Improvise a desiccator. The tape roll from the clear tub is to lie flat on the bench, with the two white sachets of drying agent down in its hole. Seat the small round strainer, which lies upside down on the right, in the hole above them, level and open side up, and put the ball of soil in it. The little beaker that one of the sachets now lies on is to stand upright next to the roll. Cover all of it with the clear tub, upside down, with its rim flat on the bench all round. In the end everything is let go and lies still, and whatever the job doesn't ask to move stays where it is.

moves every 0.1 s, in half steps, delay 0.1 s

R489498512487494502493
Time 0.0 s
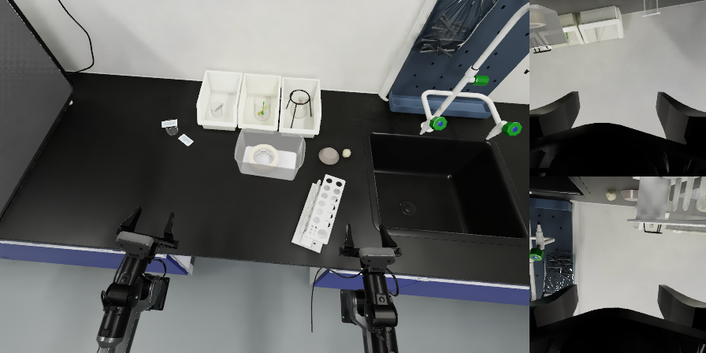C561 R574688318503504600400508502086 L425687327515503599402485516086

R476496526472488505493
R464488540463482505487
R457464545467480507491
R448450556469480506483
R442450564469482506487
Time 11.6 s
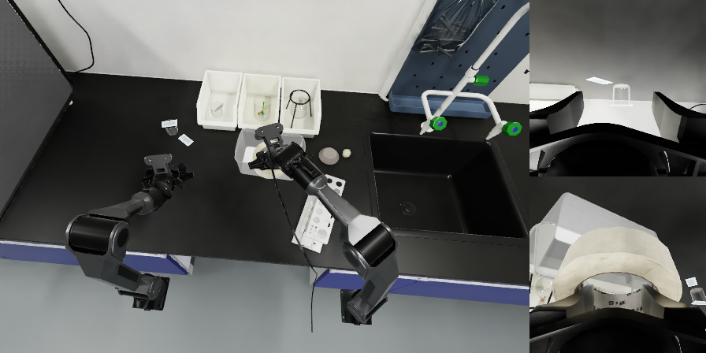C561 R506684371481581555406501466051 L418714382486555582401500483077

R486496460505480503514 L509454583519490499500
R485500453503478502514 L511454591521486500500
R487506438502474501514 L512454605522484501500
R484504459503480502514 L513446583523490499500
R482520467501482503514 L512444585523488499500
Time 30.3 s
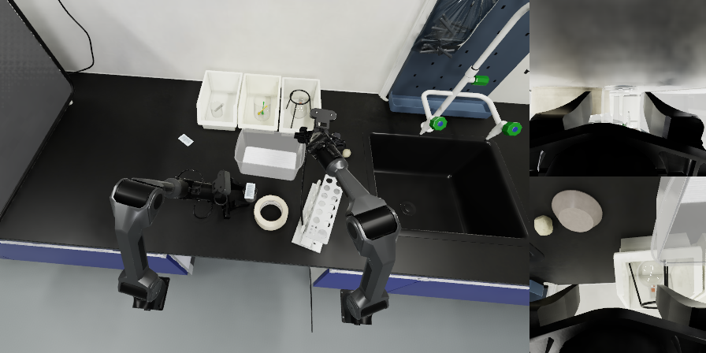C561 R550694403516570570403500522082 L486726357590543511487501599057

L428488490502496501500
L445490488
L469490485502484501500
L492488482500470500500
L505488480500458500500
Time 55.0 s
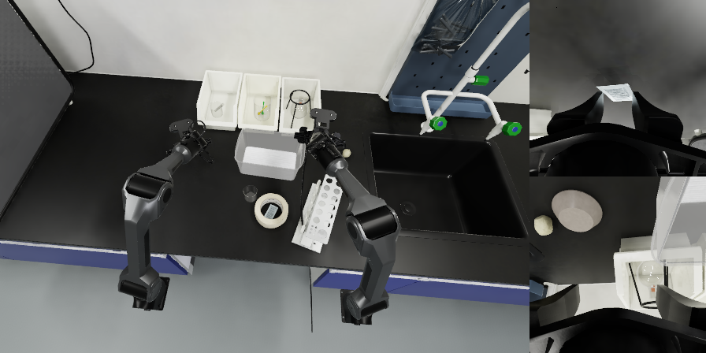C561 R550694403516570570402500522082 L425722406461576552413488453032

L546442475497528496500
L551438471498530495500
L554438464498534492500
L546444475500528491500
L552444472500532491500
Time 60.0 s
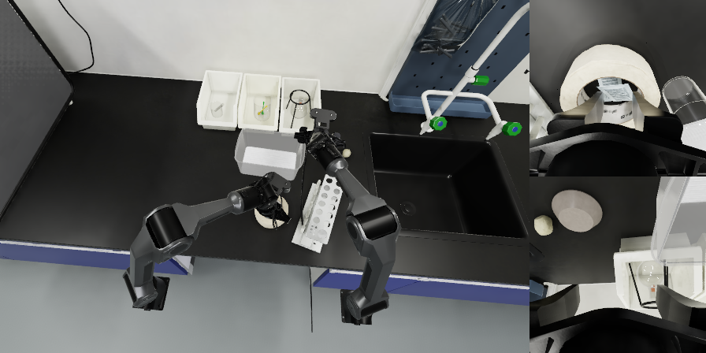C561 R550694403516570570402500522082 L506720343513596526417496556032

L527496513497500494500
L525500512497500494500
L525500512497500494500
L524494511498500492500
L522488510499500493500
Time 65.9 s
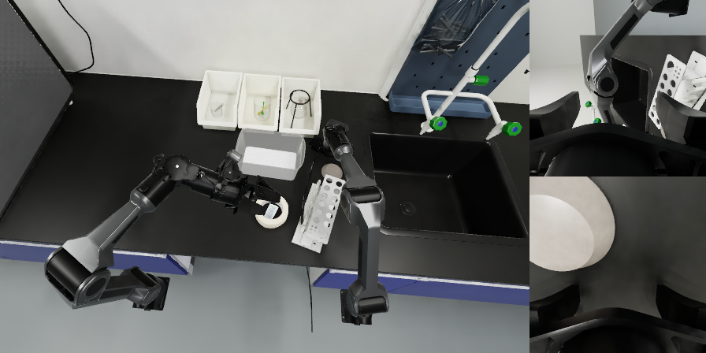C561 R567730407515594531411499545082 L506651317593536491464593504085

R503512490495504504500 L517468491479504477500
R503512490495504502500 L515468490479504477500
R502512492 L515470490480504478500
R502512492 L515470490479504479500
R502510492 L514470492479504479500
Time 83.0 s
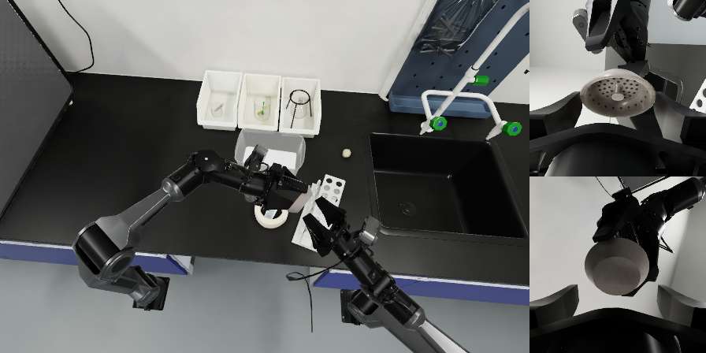C561 R529647314436466568454446430085 L522648320596522484476597494081

R510522490
R509526491496500495500
R506524497496500495500
R502522501496500495500
R498520503497500494500
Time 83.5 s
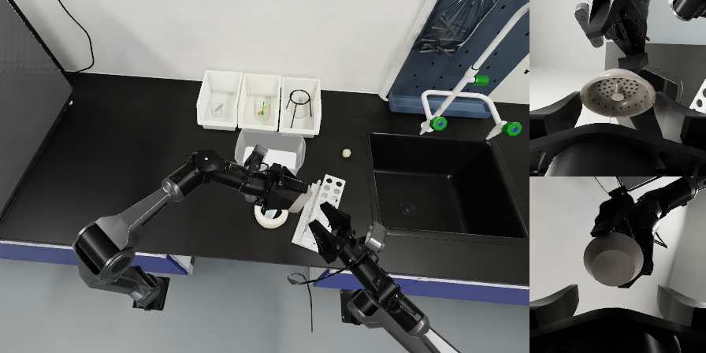C561 R532647311436465568455446429085 L522648320596522484476597494081

R498520503497502494500
R500518504496502495500
R500518504496502495500
R500516504
R501510503
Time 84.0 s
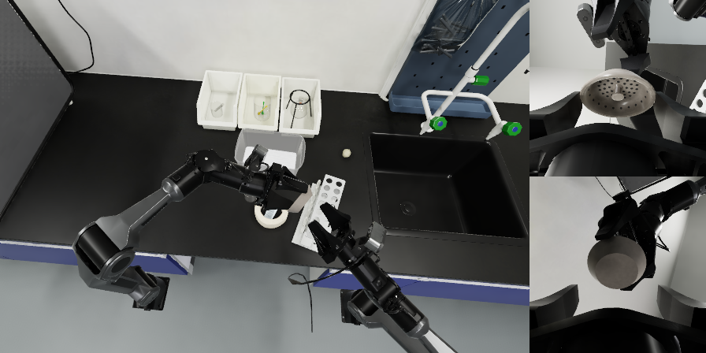C561 R532649311435466568453447430085 L522648320596522484477597494081

R499504502
hold
hold
hold
hold
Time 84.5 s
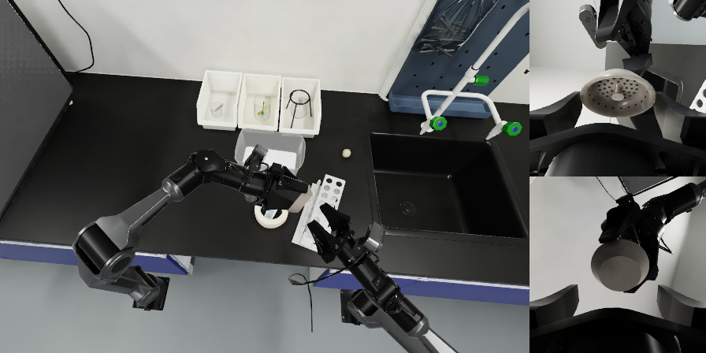C561 R532650311435467569453446430085 L522648320596522484477597494081

hold
R518512521497514494496
R537522544492528486500
R553532562486538481492 L497524510512498511500
R557534566484540480494 L491546520525496521500
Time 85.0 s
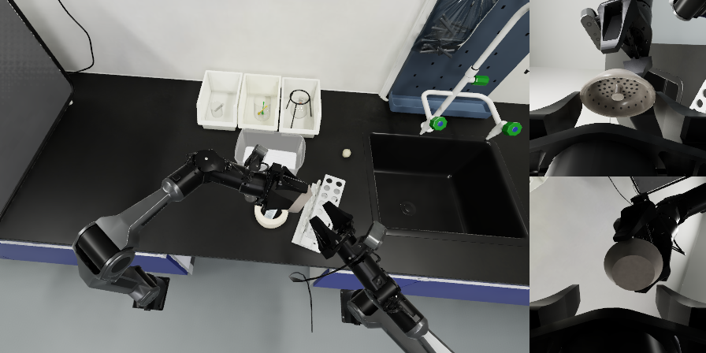C561 R535652315440472575445446437080 L522648320596523484476597494081

R537516544490526485500 L494542519522496519500
R537514544489524487494 L493550526527496522500
R542516551485528485495 L491556532532496525500
R534512542489522487500 L492544527528496520500
R538514547484524487494 L492550530528496523500
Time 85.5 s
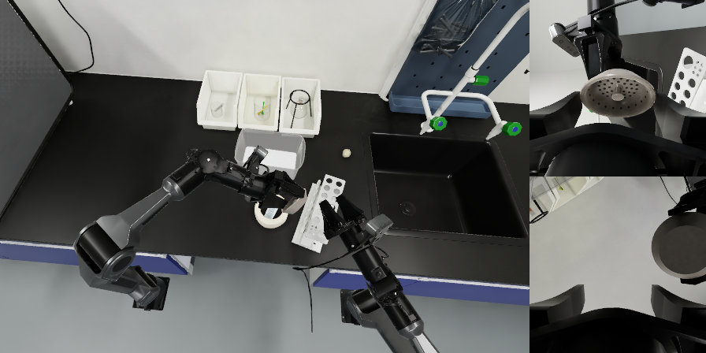C561 R545660327458489590426447459072 L520658323591539489462592510081

R544518552482526483495 L491554532532496525500
R536510543485522485500 L494544527528496520500
R537510548484520484500 L492550530531498522500
R541510557480522482500 L492556535536500525500
R532502545484518487500 L494544531530500519500
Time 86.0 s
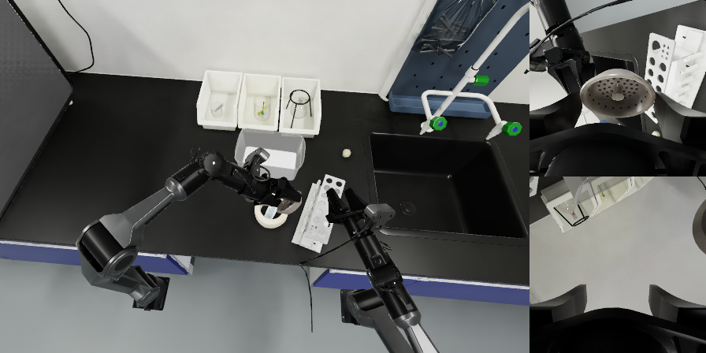C561 R552664335470504595417450476067 L518666326585552494451584523081

R532504550481516485500 L492546535532500520500
R533508560478516483500 L491548536535500524500
R530504553483514486500 L492538535532500520500
R528508557481512485500 L493542537534500521500
R527514566476512482500 L492544539536502522500
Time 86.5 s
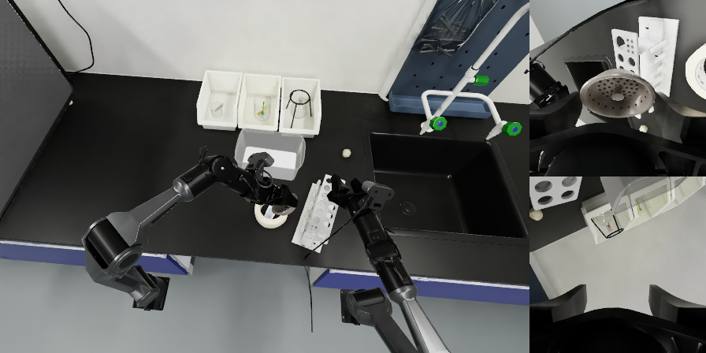C561 R558670346482524595411455495067 L516676329577564499441571537081

R526506560479510484500 L492538539535502520500
R524510564479508484500 L491538541537504520500
R521514569478506486500 L492538543538504519500
R518512567478506486500 L493536542538504519500
R516506571481506485500 L493536542538506519500
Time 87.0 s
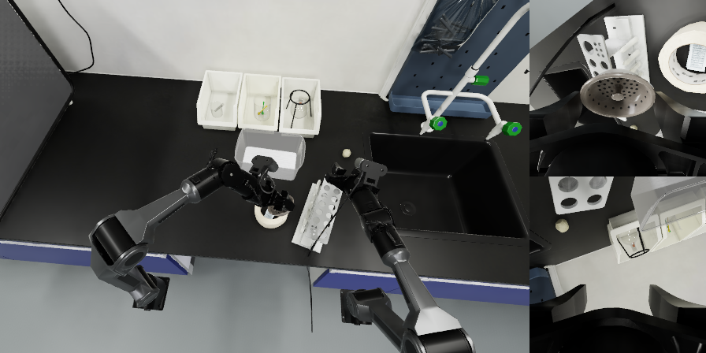C561 R561677360491544589406466508067 L515685332567574505434556550081

R515498575483506486500 L491536541537508520500
R514494581484506484500 L490538543537508520500
R512484557491504488500 L492526539533506514500
R515486554492502486500 L494522540533506514500
R515488559493502484500 L491526541535508515500
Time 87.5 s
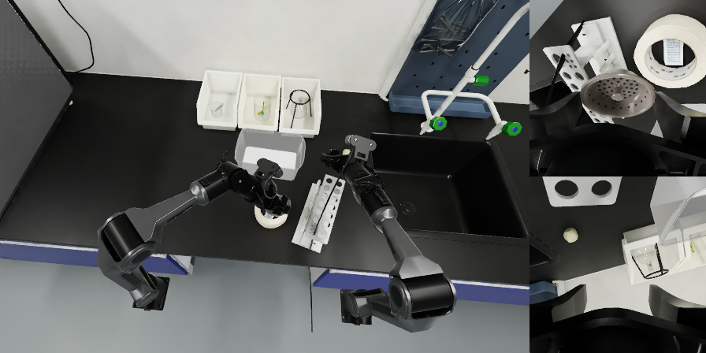C561 R562683376497559580404475515067 L513693335558581510432541561081

R517494572489504482500 L490532543538510519500
R517486551493504487500 L492524539533508514500
R518488549492504486500 L492524539533510514500
R519492552492504486500 L491524541535512515500
R521498560488504484500 L492528543538514519500
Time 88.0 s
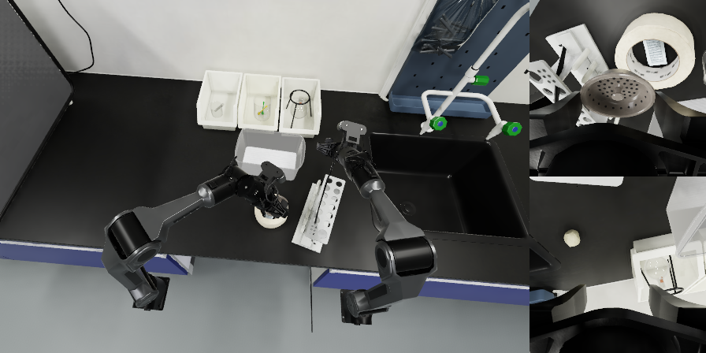C561 R563691389503569572403484519067 L512699338550585515432527569081

R520488541494504485500 L494520540533512514500
R522486538494504485500 L494520540533514514500
R524486543495504484500 L493520542535516515500
R525488550494504483500 L493522542537518516500
R525478537494504485500 L494516540533516514500
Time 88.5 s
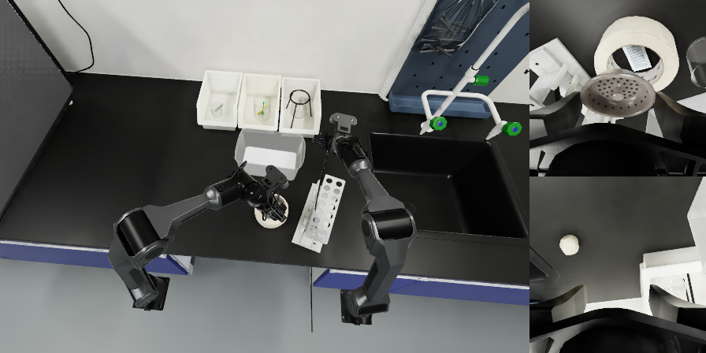C561 R564702401509577563403494521067 L510706341542588520436513576081

R521458516501502489500 L497504535527512508500
R519438499507502492500 L500492530524508502500
R517426494510502494500 L501486528523506499500
R518424492512502495500 L501484526523506499500
R518426489512502495500 L501498526522506498500
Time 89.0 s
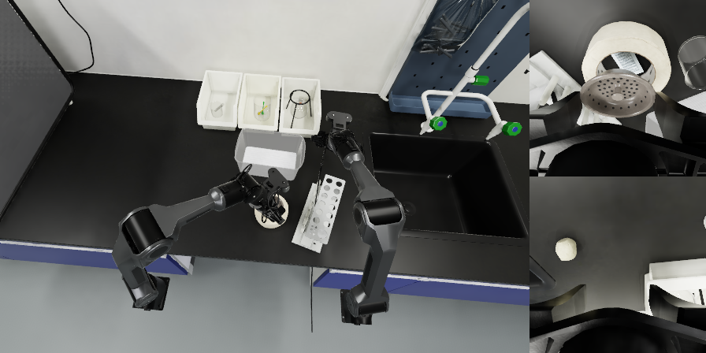C561 R565707406512580558402499521067 L509710342538590522439507579081

R518428489512504495500 L501512526522506498500
R517432491511504497500 L501522523519504499500
R513446493508502498500 L502524522516504500500
R508466498505502498500 L503520520515504502500
R504484500 L503508520514504499500
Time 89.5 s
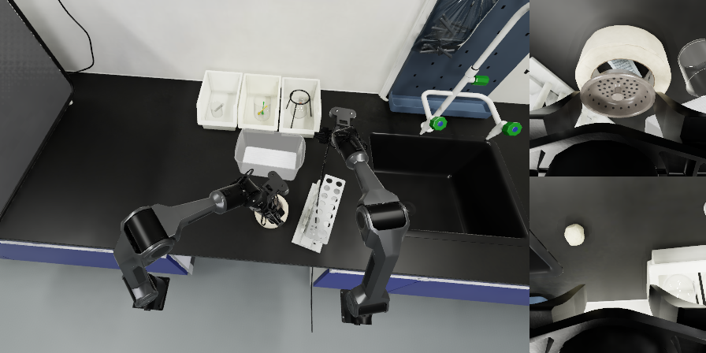C561 R566700405513578561402499522067 L509715343539589525439504579081

R500496500 L503504520514504499500
L501504519514506499500
L501508519514506499500
L501510519513506501500
L500514516513504501500
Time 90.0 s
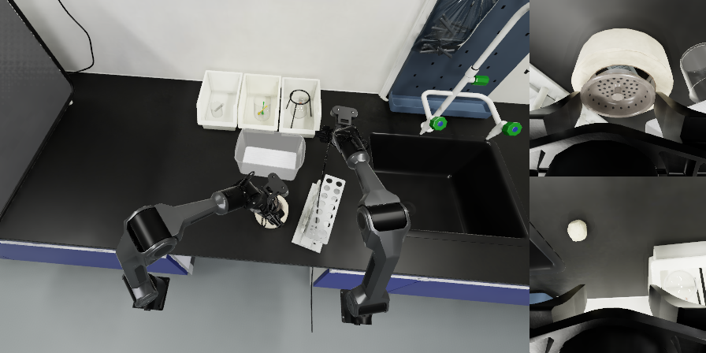C561 R567698405514577562403500523067 L510718343539588525440504580081

L498508515513504501500
L497504514511504501500
L498502512511506501500
L496502511511506504500
L496502511511506504500
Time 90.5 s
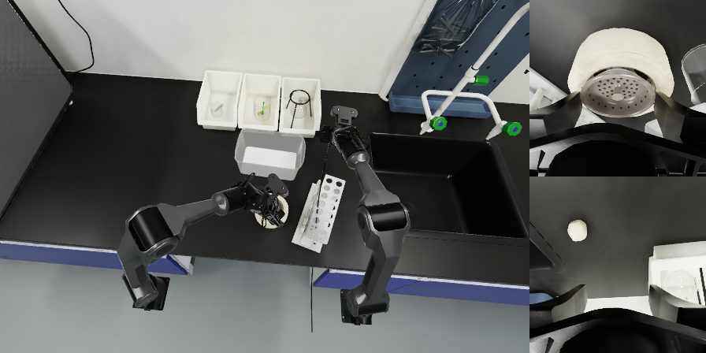C561 R567698405514577562403500523067 L510719344540588526439504579081

L496502511510506503500
L497500510508504502500
L500498509506504501500
L499498506506502501500
L499496506
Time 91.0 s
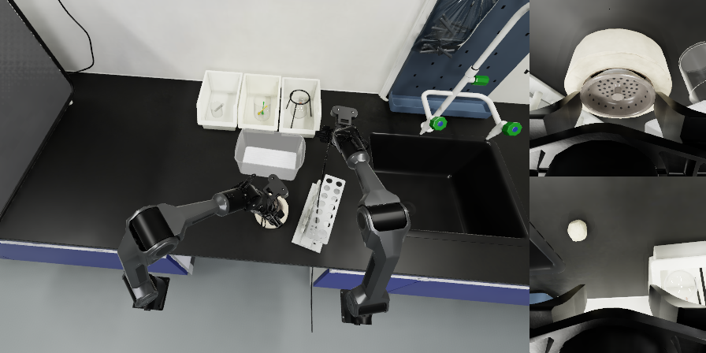C561 R567698405514577562403500523067 L510719344539588528441501581081

L500498504
hold
hold
L500498500499500497514
L500498500501500498506
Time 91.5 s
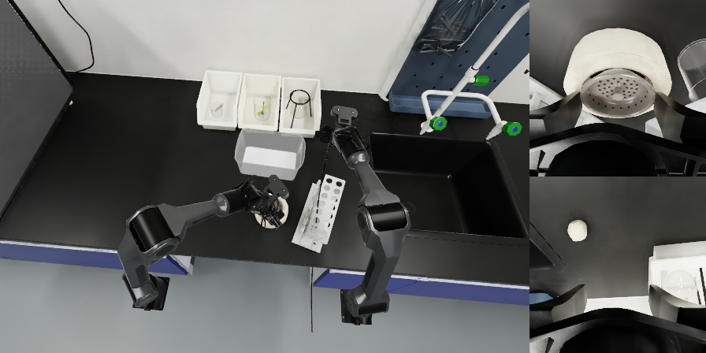C561 R567698405514577562403500523067 L510719345539587529442499581081

hold
hold
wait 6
R523520497500492500500 L488494493
R543540492501484503500 L478490486
R542540491499486502500 L481492485
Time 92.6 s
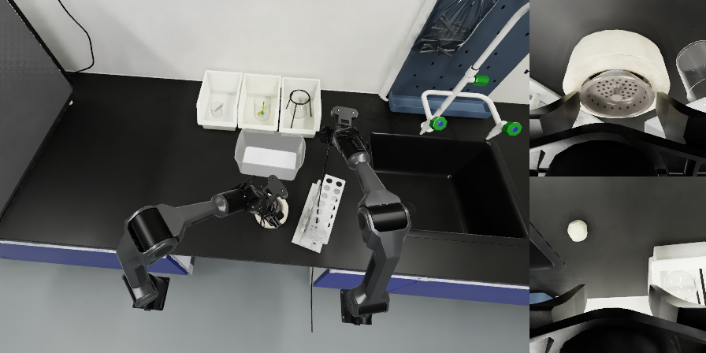C561 R568699404513577562402500521067 L509719344539587529442499581085

R549546491501486503500 L480486487
R549550491503486502500 L478482486
R535540494505488503500 L484486488500498500500
R540540495506492501500 L481464494501494498500
R541540496509494500500 L477442496501490498500
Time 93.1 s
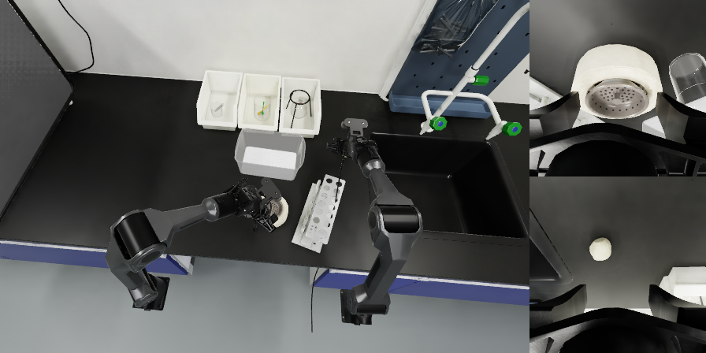C561 R578709402507577563401500511067 L504716341540587530441499581085

R541540496509494500500 L472434496501490498500
R529528498506498501500 L472426501501488498500
R513512501 L474420506502486497500
R503506504 L476414510503484495500
R498506503 L483440509504488497500
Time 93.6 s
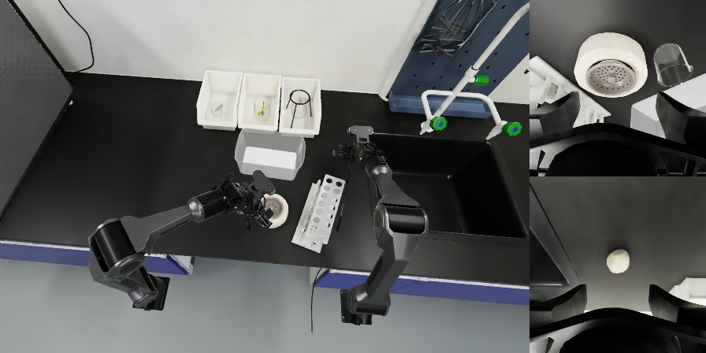C561 R584714400506575566400501507067 L499702340540585534436500576085

R498506503 L482446524503484499496
R498506503 L476446539503478499500
R499506502 L472436551503474499500
R501520507495502504500 L472452567502472501492
R502532513492500502500 L473474581499472502495
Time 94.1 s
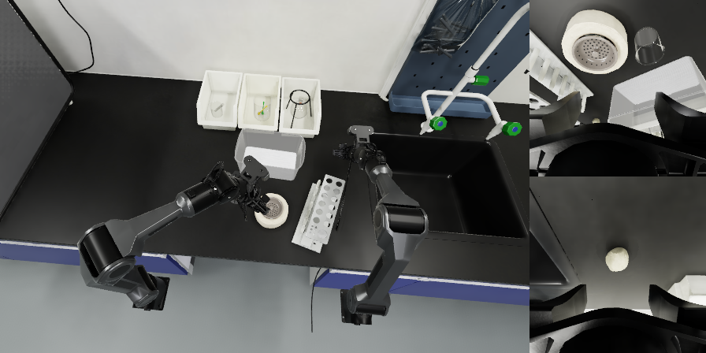C561 R584714401505575567400500508067 L495689345537584541426500567080

R503538520490500501500 L474494591497472505492
R504524514493500501500 L482510565496482507492
R504522514493500501500 L485516567496484507492
R503524515490500501500 L486516575497484505492
R504530521490500501500 L484516590500480504492
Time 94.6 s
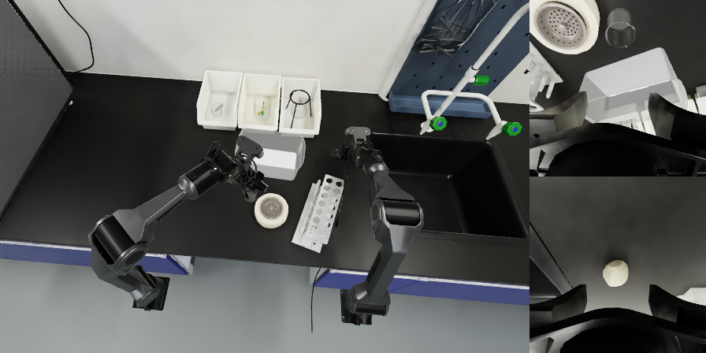C561 R584720404504577563400500507067 L491687359529584545417500555067

R504522514490502501500 L485514567500486504492
R505522512492502502500 L485514567500486504492
R504522514491500500500 L486512575500484504492
R504528518490500501500 L482512589501482503492
R505520512493500501500 L484508566501486503492
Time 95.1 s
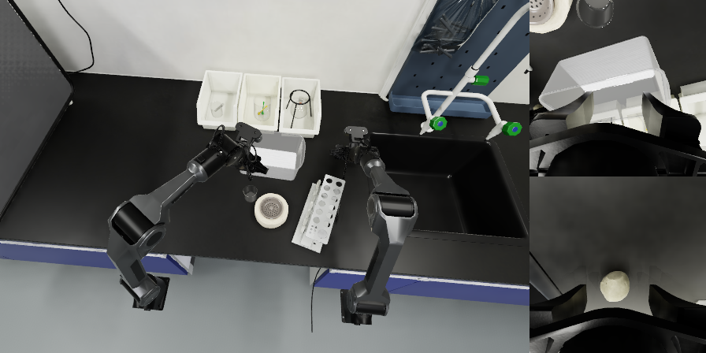C561 R584727408504581559400499507067 L489690376523585548411499545051

R503508504 L484508566502486501492
R503496499 L482504573502486501492
R504492500 L481504588504484500492
R504492500 L482502565503488502493
R503492499 L480502564504488500500
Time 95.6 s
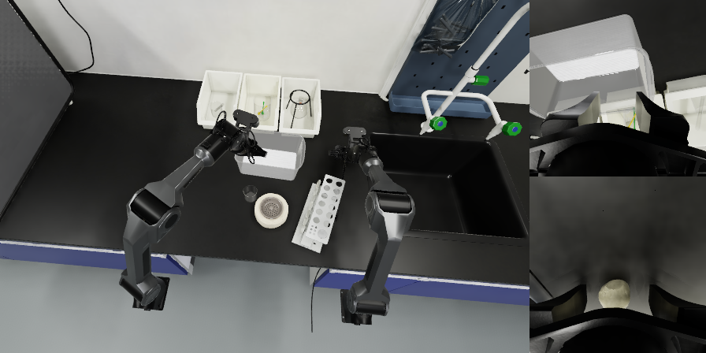C561 R584729408504582558400499507067 L486693389519585550407499537038

R503494499 L481498572505486498500
R501496498 L483496580508486498500
R503496499 L480494564507488499500
R500498500500500500495 L481492554507490499500
R500498500500500500495 L485488547508492498500
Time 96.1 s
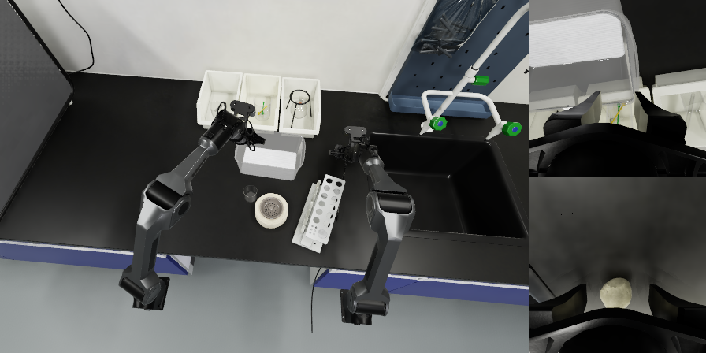C561 R584729408504582557400499508066 L484696402515584553404499530036

R500498500500500500492 L486484545509492496500
R500498500500500500492 L486482541508492498500
R500498500500500500492 L488480534508494498500
R500498500500500500492 L489476528508496498500
R500498500500500500492 L489476524510496499500
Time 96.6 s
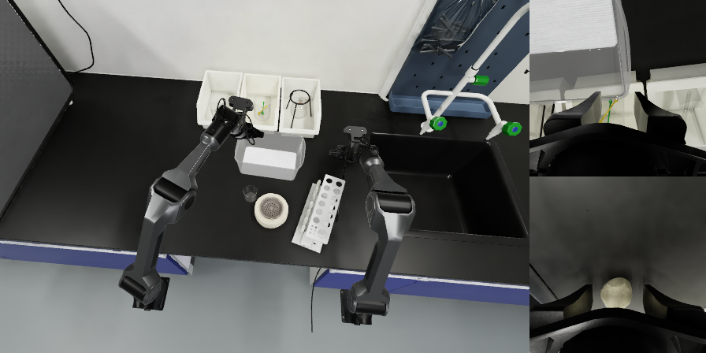C561 R584729408504582557400499508053 L483698409514582555403500526036

R500498500500500500492 L489474524510496499500
R500498500500500500492 L492474523510496499500
R500498500500500500492 L493472526510496499500
R500498500500500500492 L492470518508496498500
R500498500500500500492 L491470511507498499500
